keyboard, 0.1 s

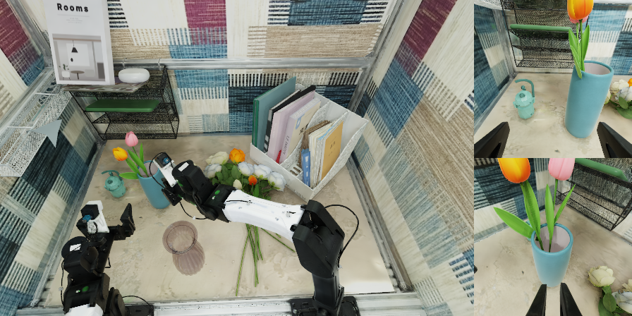R -215 644 439, -70 40 59, 63 -2 77, 16. L -372 690 360, -5 10 99, 100 0 5, 92. Camera 886, 0 78 63, 100 0 0

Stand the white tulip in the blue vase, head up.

R> d11 f8 w5 k3 e2 l2
